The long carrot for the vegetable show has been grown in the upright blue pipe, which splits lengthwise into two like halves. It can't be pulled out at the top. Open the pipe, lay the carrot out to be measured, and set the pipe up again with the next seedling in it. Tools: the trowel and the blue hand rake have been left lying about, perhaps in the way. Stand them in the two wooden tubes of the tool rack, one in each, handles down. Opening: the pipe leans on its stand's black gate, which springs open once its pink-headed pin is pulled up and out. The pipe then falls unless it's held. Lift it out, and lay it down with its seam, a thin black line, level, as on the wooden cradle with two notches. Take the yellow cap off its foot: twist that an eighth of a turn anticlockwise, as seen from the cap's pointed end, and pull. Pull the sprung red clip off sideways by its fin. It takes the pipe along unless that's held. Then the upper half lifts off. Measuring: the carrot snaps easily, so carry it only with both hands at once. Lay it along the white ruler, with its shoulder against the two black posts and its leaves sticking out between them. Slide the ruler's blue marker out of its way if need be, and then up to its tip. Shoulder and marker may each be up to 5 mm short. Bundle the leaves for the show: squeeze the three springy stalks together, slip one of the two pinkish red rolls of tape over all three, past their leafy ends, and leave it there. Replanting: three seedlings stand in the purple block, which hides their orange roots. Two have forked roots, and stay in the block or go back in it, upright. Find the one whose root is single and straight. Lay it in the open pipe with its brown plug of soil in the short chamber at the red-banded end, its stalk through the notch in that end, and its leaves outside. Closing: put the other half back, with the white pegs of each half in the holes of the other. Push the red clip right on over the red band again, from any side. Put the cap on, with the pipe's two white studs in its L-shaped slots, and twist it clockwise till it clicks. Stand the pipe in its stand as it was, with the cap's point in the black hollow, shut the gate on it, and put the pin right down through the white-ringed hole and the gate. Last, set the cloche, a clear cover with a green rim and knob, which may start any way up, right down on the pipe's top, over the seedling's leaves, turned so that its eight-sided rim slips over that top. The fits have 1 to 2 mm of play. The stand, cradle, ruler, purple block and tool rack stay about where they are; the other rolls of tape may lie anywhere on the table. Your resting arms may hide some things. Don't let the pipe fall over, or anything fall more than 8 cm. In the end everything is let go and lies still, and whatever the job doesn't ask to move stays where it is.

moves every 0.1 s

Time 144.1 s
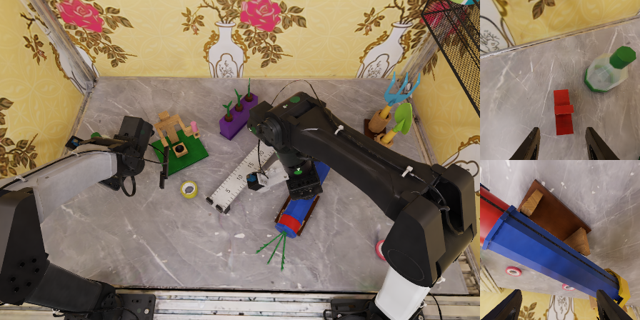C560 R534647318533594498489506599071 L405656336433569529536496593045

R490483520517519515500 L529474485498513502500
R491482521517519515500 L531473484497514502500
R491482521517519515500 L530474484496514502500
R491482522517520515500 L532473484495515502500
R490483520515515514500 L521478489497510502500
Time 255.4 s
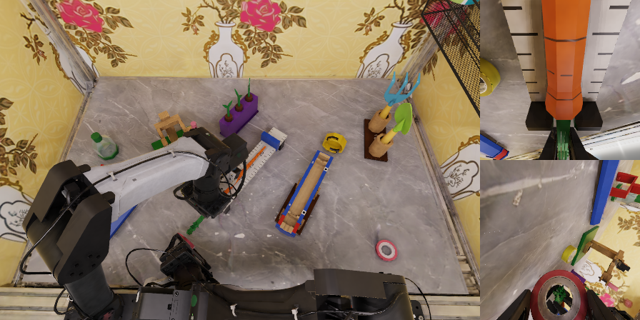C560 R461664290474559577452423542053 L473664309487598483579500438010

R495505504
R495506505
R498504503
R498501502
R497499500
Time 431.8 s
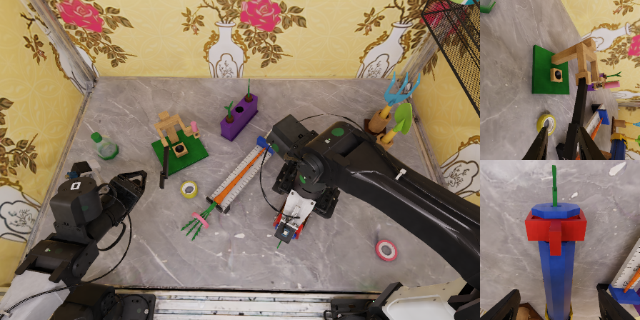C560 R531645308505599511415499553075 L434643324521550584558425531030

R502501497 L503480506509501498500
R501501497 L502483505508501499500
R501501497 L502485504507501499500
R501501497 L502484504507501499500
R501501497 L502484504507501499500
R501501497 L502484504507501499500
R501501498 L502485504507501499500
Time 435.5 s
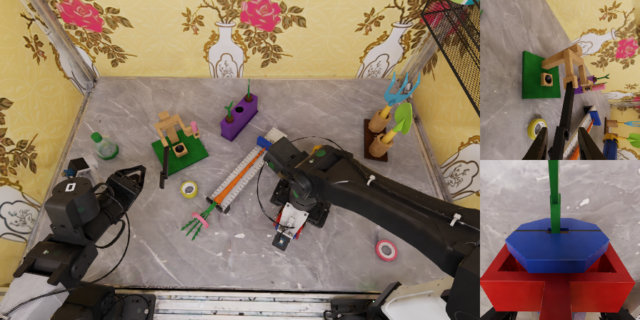C560 R531661307506599509415500552075 L435639326522545587557422525030

R502500502 L500498500
R502500501 L500498500
L500498500
R502500501
R502500501
R502500501
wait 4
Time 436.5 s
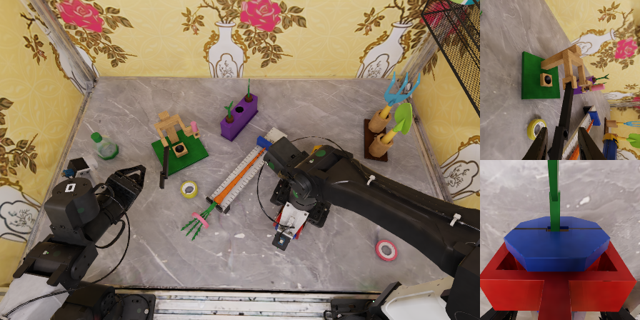C560 R532661308506599510415500552075 L435639326522544587558422525030

R500501500500500500460
R500501500499500500460
R500500500500500500460
R500500500500500500460
R500500500499499500460
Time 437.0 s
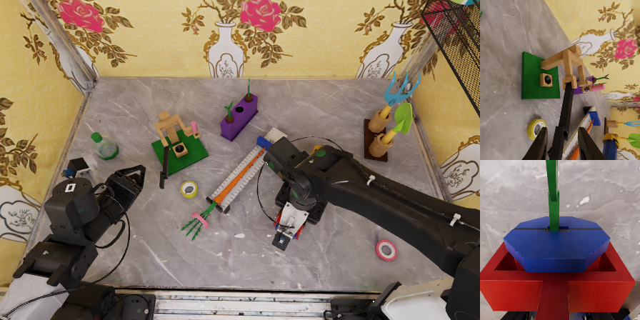C560 R531661308506599510415500552048 L435639326522544587558422525030

R500500500499500500460
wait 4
R498489497502499504490
R496478495504499508490
R493466494505501512490
R491455494507504515490
R486447500508509519490
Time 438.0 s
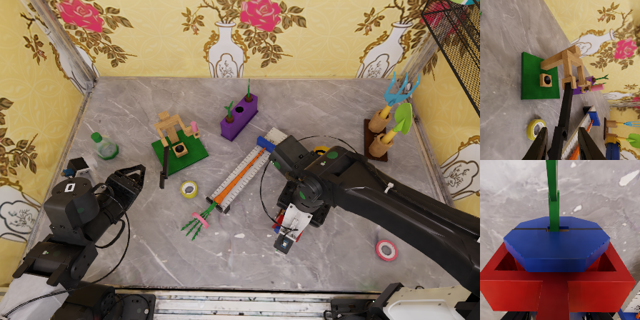C560 R530655305498599510416493554048 L435639326522544587557422525030

R480444505507513522490
R476447510508514522490
R476453512508513520490
R477457511508511519490
R478457513509511518490
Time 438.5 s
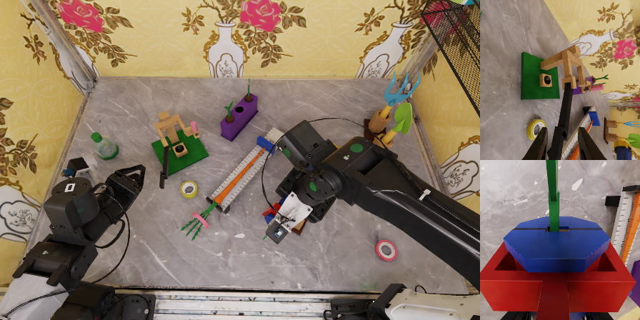C560 R525644306484598514427478565048 L435639326522544587557422525030

R477455513510510519490
R476452515510510520490
R475451516511510521490
R474450516511509522490
R470443517510511525490
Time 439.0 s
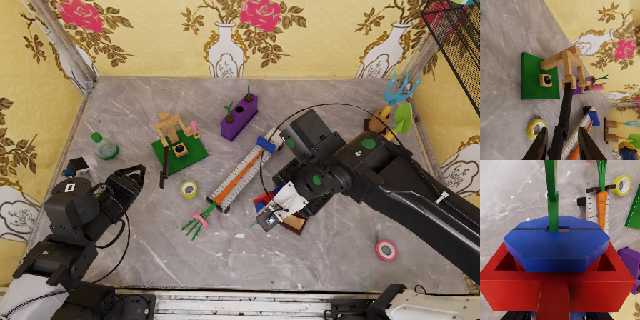C560 R520637308474595519440469573048 L435639326522544587557422525030

R466436518510513529490
R462430520509515532490
R460428520508515534490
R458427520506514535490
R456427521506513535490
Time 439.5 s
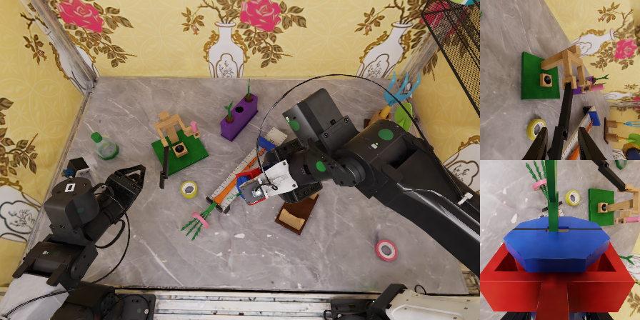C560 R510623313455586526465456583048 L435639326522544587557422525030

R465439517507508529490
R463440518506508529490
R460440518505508530490
R455435521504508534490
R461440517507505530490
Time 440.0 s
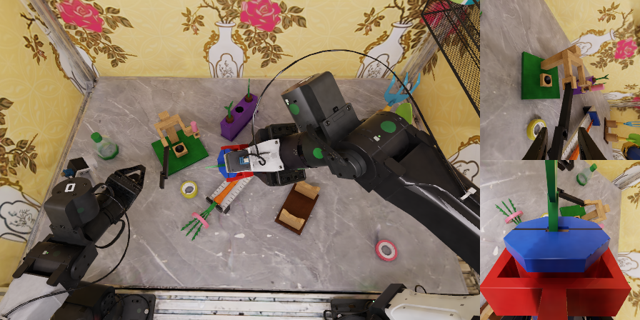C560 R501614318441575530488455588048 L435639326522544587557422525030

R460438516506504531490
R457438515505503533490
R452437517504503537490
R460440513506501532490
R460442512506500533490
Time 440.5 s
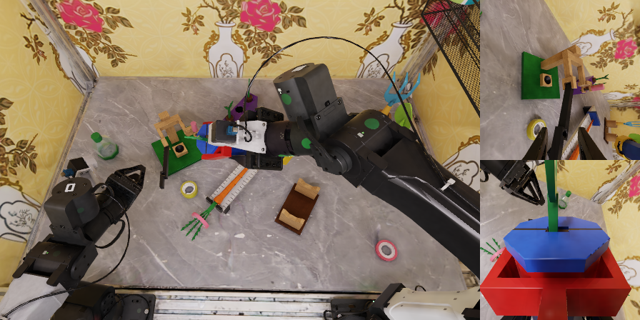C560 R490608324428561532507459591048 L435639326522544587557422525030

R460446511504500534490
R455451513502499536490
R453452513501498538490
R453454512500497538490
R455454511500497539490
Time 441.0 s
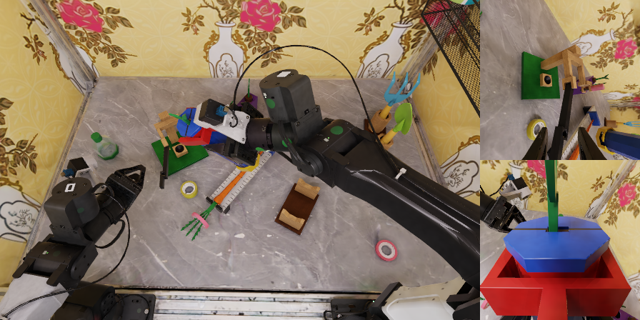C560 R479609329417547531520473594048 L435639326522544587557422525030

R456460510500496538490
R457465510500495537490
R465463506503495532490
R471462505505496528490
R477458502507496526490
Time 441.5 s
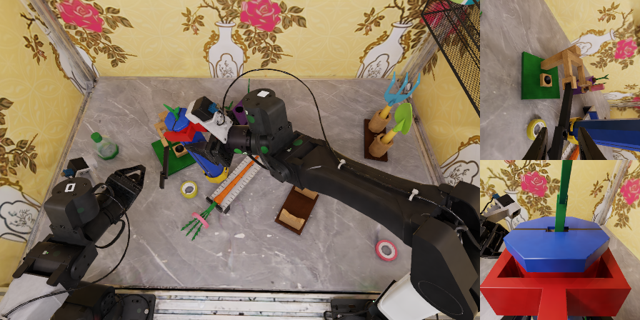C560 R467619336409531527527495596048 L435639326522544587557422525030

R479456502509497524490
R484455499510497521490
R486458498510497518490
R487458498510496517490
R487459498510496517490
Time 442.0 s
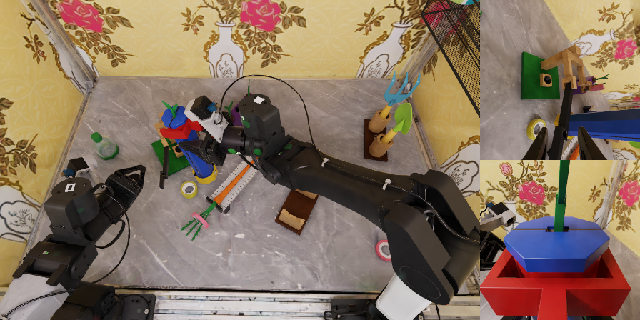C560 R463622338407524527528501596048 L435639326522544587557422525030

R487461498510497516490
R488459498510497516490
R488457497511497516490
R488457497511497516490
R489457497511497516490
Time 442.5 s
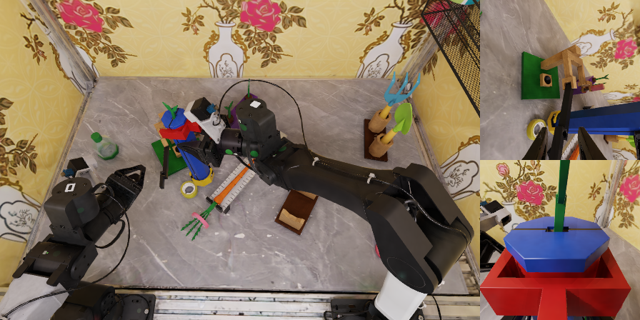C560 R462625340406523526528505596048 L435639326522544587557422525030

R490456496511497515490
R491453495512497514490
R492451494513497514490
R492451494513497514490
R492451494513497514490
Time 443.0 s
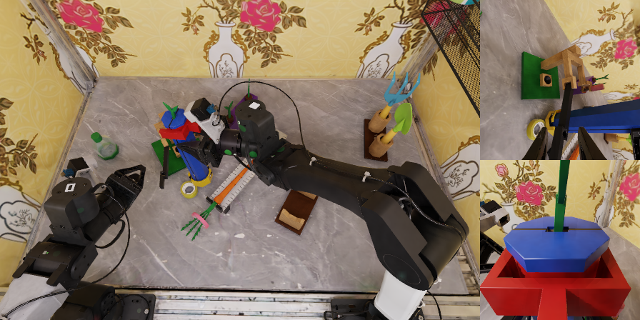C560 R461626340406522526528506596048 L435639326522544587557422525030

R492452494513497514490
R492452494513497513490
R492452494513497513490
R492453494513497513490
R492453494513497513490
R493453494513497513490
R493453494513497513490
R493453494513497513490
R493453494513497513490
R493453494513497513490
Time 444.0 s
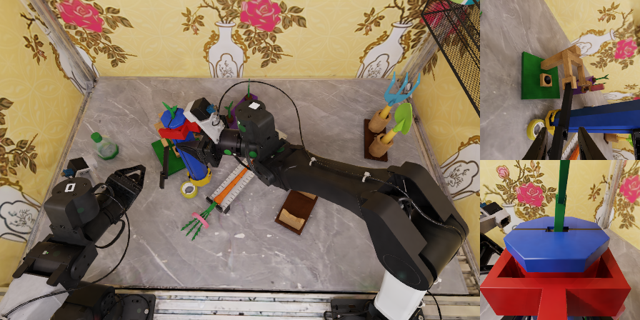C560 R461625340406521526528506596048 L435639326522544587557422525030

R493454494512497513490
R495457496511498512490
R497462499510499510490
R499465501509500509490
R500466501509500509490
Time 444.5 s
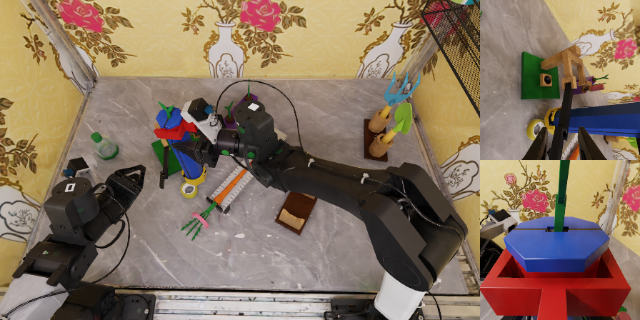C560 R459623339405517524525504597048 L435639326522544587557422525030

R500466501509500509490
R500466501509500508490
R500468501508500508490
R500468501508500508490
R500468501508500508490
R500468502508500508490
R500468502508501508490
R500467502508501508490
R500466502508501508490
R500466502508501508490
R500466502509501508490
R500466502509501508490
R500466502509501508490
R500466502509501508490
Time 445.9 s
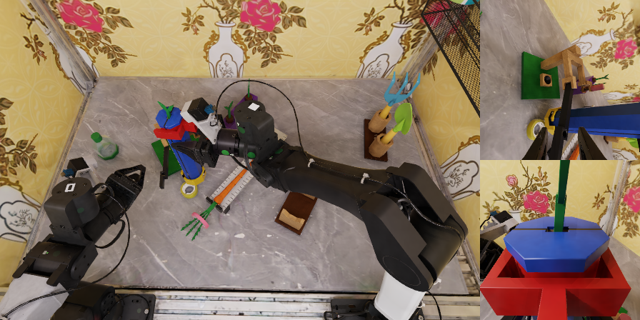C560 R459622338404516524525504597048 L435639326522544587557422525030

R500466502509501508490
R500468502508501507490
R500470502507501506490
R501475501506501505490
R501482501504501504490
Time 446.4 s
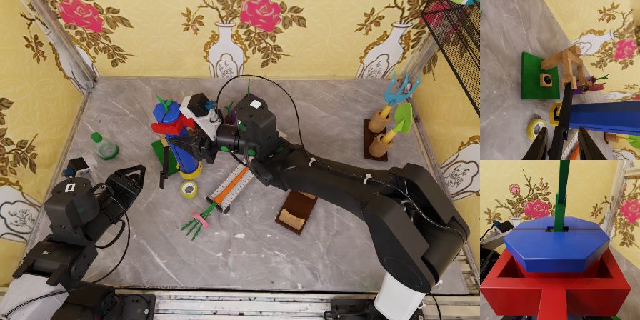C560 R459617339404511524525501597048 L435639326522544587557422525030

R501486501503501503490
R501489501503501502490
R501489501503501502490
R501489501503501502490
R501489501503501502490
R501489501503501502490
R501489501503501502490
R501489500502500502490
R501490500
R501492500
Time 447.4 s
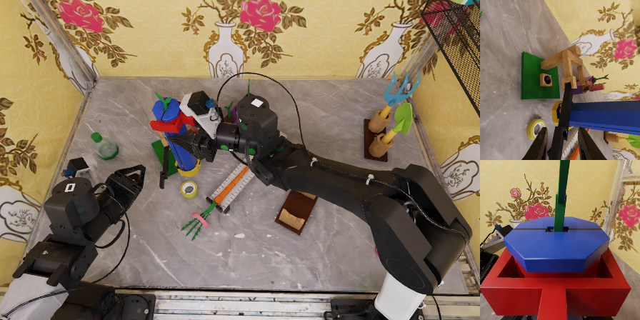C560 R459615339404509525525499597048 L435639326522544587557422525030

R501496501
R501498501
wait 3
R498502508500501500490
R496505514
R496506514
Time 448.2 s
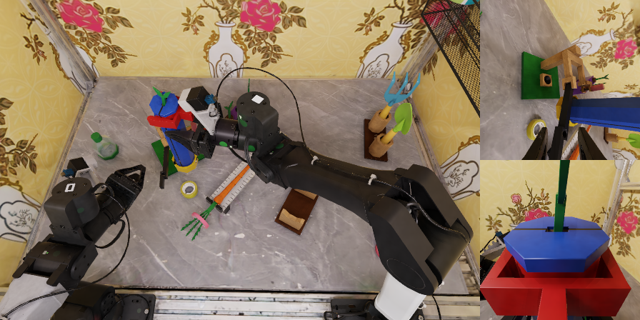C560 R458611339403507525525497597048 L435639326522544587557422525030

R495517517498502499490
R494530517496502497490
R493537519495502495490
R494536517495502495490
R494531515496501496490
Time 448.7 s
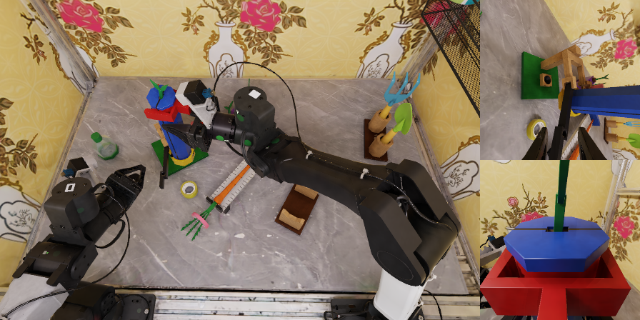C560 R457610343403504526525496597048 L435639326522544587557422525030

R494529514496501496490
R494529515496501496490
R493530515496501496490
R493530514496501496490
R494530512496501496490
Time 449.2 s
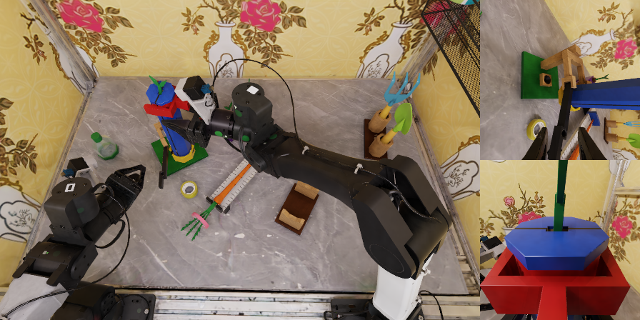C560 R456610346404504526526496597048 L435639326522544587557422525030

R495530510496501496490
R497529509496501496490
R497529509496501496490
R497528509496501496490
R496529509496501496490
R496528509496501496490
R497529509496501496490
R497528508496501497490
R497528508496501497490
R497529508496501497490
R497529509496501496490
R497528508497501496490
R497528508497501496490
R497529508496501497490
R497529508496501497490
R497529508496501497490
R497529508496501496490
R497529508496501496490
R497526507497501497490
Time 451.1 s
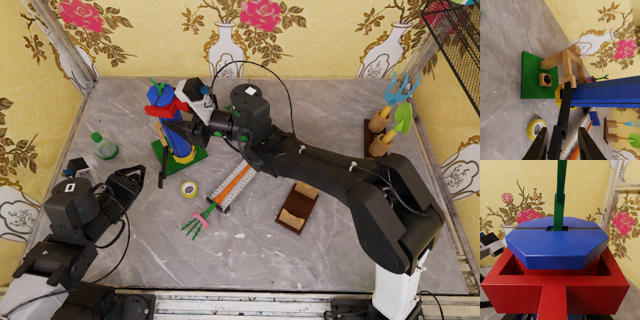C560 R455613347404506526526497597048 L435639326522544587557422525030

R498519506497501497490
R499515505498501498490
R499515505498501498490
R499515505498501498490
R499516505498501498490
R499516505498501498490
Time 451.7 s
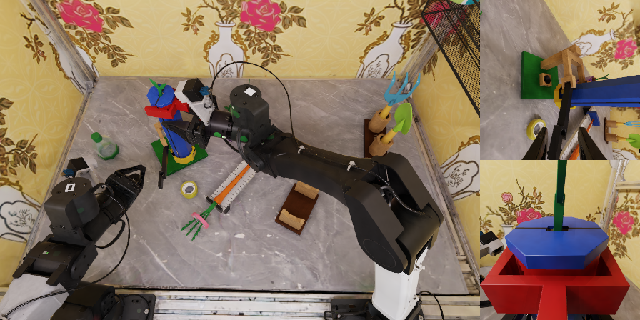C560 R455614347404505526526497597048 L435639326522544587557422525030

R499516505498501497490
R499517505497501497490
R499517505497501497490
R497522508497501497490
R494526511496501497490
R491529517497502497490
R490531520497502497490
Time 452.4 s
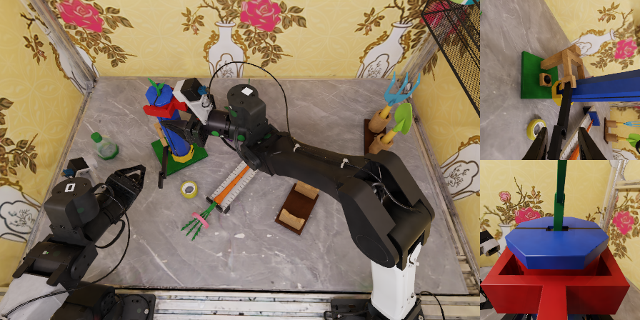C560 R453616349404505526526497597048 L435639326522544587557422525030

R493527516497502497490
R494523515497501497490
R495519515498501498490
R494519516
R496522512497501497490
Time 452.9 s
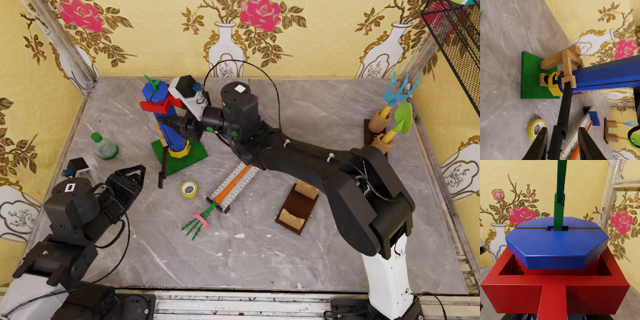C560 R450617354404504527527496596048 L435639326522544587557422525030

R496525510497501497490
R496524510497501497490
R496523512497501497490
R496522513497501498490
R496522512497501497490
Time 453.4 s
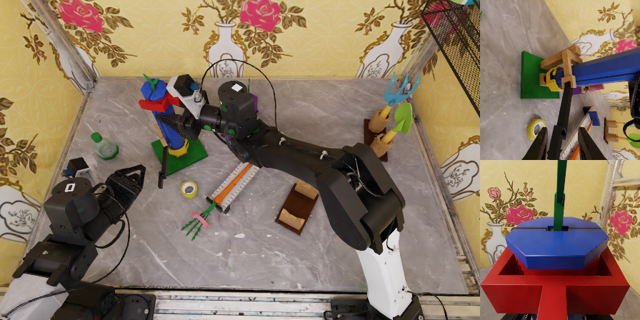C560 R449619356404504527527495596048 L435639326522544587557422525030

R498522509497501497490
R499522506497501497490
R500521505497501497490
R500521505497501497490
R500521505497501497490
R500521505496501497490
R500521505497501497490
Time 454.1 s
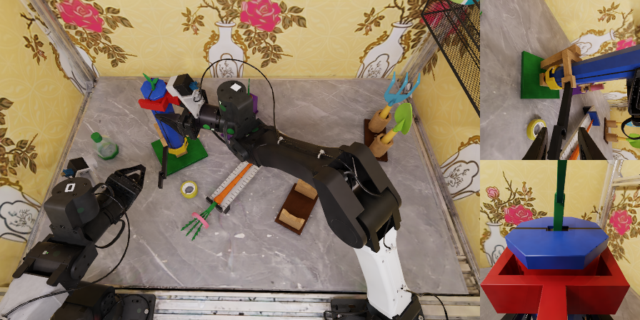C560 R448620357404504527527496596048 L435639326522544587557422525030

R500520505497501497490
R501516504497501497490
R501514504497501498490
R501514504497501498490
R501514504498501498490
R501514504498501498490
R501514504498501498490
R501514504497501498490
R501514504498501498490
R501513504498501498490
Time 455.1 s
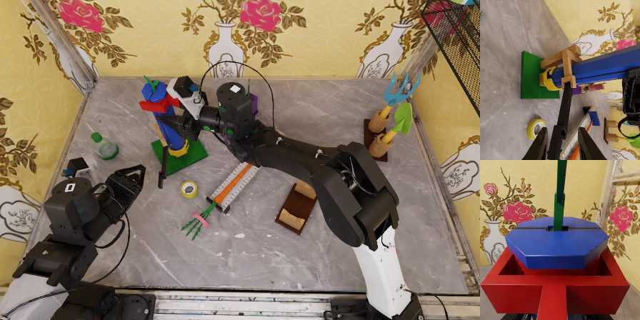C560 R448621357404505527527496596048 L435639326522544587557422525030

R501511503
R501510502
R501509502
R501509502
R501509502
R501509502
R501509502
R500509502
R500509502
R500508501
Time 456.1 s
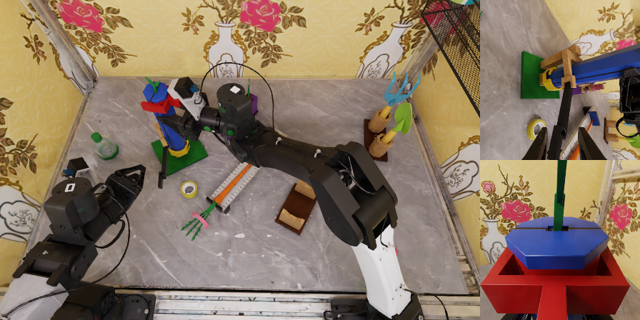C560 R448623358404506528528497596048 L435639326522544587557422525030

R500505500
R500503500
R500503500
R500506501 L497501509505499500470
R499508501498500499490 L495502518510497500470
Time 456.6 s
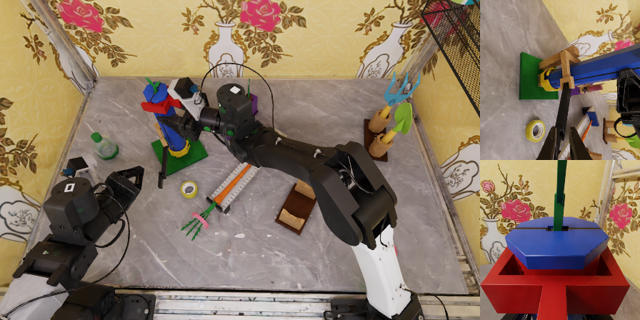C560 R448623358404506528528497596048 L435638327522542588557421523006

R498510502 L498511520509496501488
R497512503 L500522517504496502500
R497511502 L509514513504495501500
R498511502498499498490 L517504510504496500500
R499511501497499497490 L523495510505496498500
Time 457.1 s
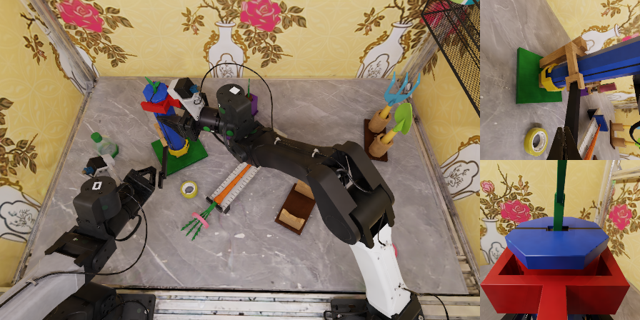C560 R448623359404505528528496596048 L440647331521542588559423523000

R499511501497499497490 L521494511504495498500
R499511500497500497490 L521493515503495497500
R499511500497500497490 L523492517503496497500
R499511500497500497490 L523493520502498496500
R499511500497500497490 L524494522502499496500
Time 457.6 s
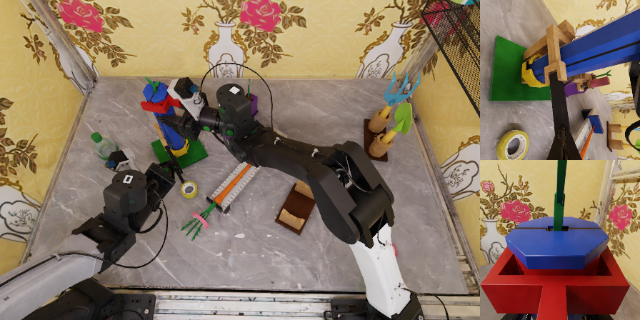C560 R448623359404505528528496596048 L451646336521541589558422523000

R499511500497500497490 L524496525501502496500
R500511501497500497490 L524497525500505495500
R500511501497500497490 L517498518500504496500
R500511500497500498490 L511499517500504497500
R500511500497500498490 L507500517500503498500
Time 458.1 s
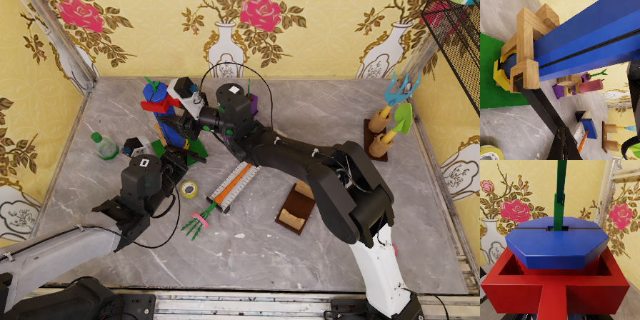C560 R448623359404505528528496596048 L458646344525541588557421521000

R500511500497500498490 L504500516
R500511500498500498490 L501501515
R500511500498500498490 L498502513499500500500
R500511500497500498490 L496503513
R500511500497500498490 L494504511499499502500
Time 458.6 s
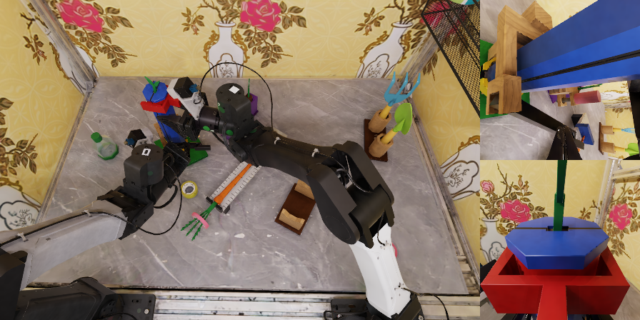C560 R448623359404505528528496596048 L459646349527541587555419521000

R500511500497500498490 L492507508498498503500
R500511500498500498490 L490508507498497504500
R500511500498500498490 L488509507498497504500
R500511500498500498490 L488509506498497504500
R500511500497500498490 L489510504497497504500
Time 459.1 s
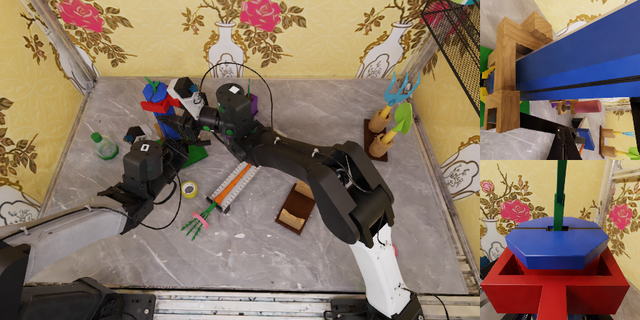C560 R448623359404505528528496596048 L458645351526541588555419521000

R500511500497500498490 L491510502497498504500
R500510500498500498490 L492510501497498504500
R500510500498500498490 L492510501497498503500
R500511500498500498490 L492510501497498503500
R500510500498500498490 L492510501497498503500
R500510500498500498490 L492510501497498503500
R500511500498500498490 L492510501497498503500
R500511500497500498490 L492510501497498503500
R500510500498500498490 L493510501497498503500
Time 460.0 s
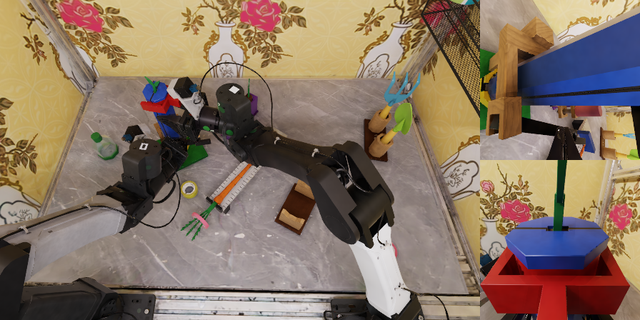C560 R448623359404505528528496596048 L457645352525541588556420521000

R500510500498500498490 L495510499497499503500
R500510500498500498490 L496511498497499503500
R500511500497500498490 L496511497497499503500
R500510500498500498490 L496510497497499502500
R500510500498500498490 L496511497497499502500
R500510500498500498490 L497511497497499502500
R500510500498500498490 L497511497497499502500
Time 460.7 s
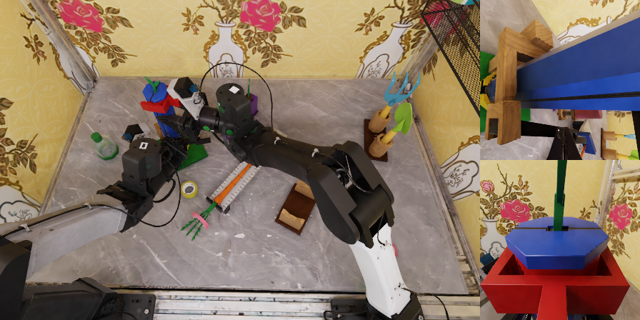C560 R448623359404505528528496596048 L457645352525540588556420521000

R500510500498500498490 L497511497496499502500
R500510500498500498490 L496511497496499502500
R500510500498500498490 L497510497496499502500
R500510500498500498490 L497511497496499502500
R500510500498500498490 L497511497496499502500
R500509500498500498490 L496510497496499502500
R500509500 L497510497497499502500
R500509500 L497511497496499502500
R500509500 L501512496496500502500
R500509500 L506514496495501503500
R500509500 L509516495495502503500
R500509500 L511518494495503503500
R500509500 L511518492494504503500
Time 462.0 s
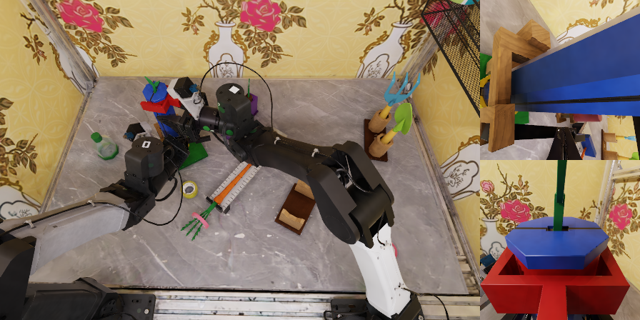C560 R448623359404505528528496596048 L458645353524540588557420521000

R500509500 L506518492494503503500
R500508500 L500518492494501502500
R500508500 L498518492494501502500
R500508500 L495518492494500502500
R500508500 L494518492494500502500
R500508500 L492517492494499502500
R500508500 L493517492494499502500
R500508500 L493518492494499503500
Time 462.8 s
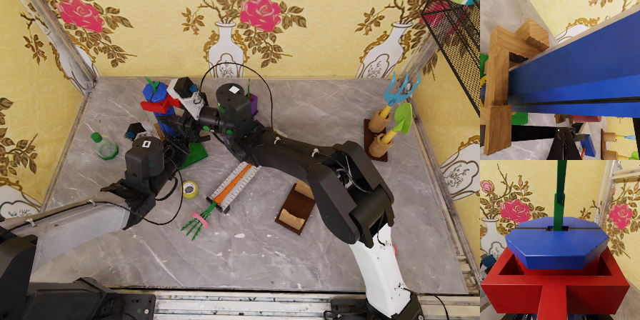C560 R448623359404505528528496596048 L458645353525540588556420520000

R500508500 L494518492494499503500
R500508500 L494518492494499503500
R500508500 L494518491494499503500
R500508500 L494518491494499503500
R500508500 L494518492494499503500
R500508500 L494518491494499503500
R500508500 L494518492494499503500
R500508500 L494518492494499503500
R500508500 L494518491494499503500
R500508500 L494517492494499503500
R500508500 L494518492494499503500
R500508500 L494518492494499503500
R500508500 L494517492494499503500
R500508500 L494518491494499503500
R500508500 L494518491494499503500
R500508500 L494518492494499503500
R500508500 L494518492494499503500
R500508500 L494518492494499503500
R500508500 L494517492494499502500
R500508500 L494518491494499503500
R500508500 L494517492494499503500
R500508500 L494517492494499502500
R500508500 L494517492494499503500
R500508500 L496518485494499502500
R500508500 L498518480495499502500
R500508500 L498519476495499502500
R500508500 L498518480494498502500
R500508500 L498518482494499502500
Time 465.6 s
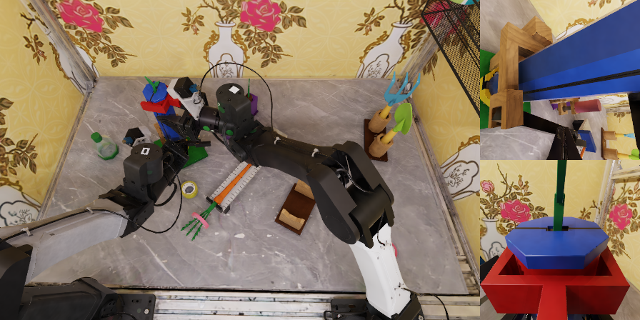C560 R448623359404505528528496596048 L457645350524539589557420520000

R500508500 L498518482494499502500
R500508500 L497518480494499501500
R500508500 L497518480493499501500
R500508500 L499509483496499500500
R500508500 L503495489
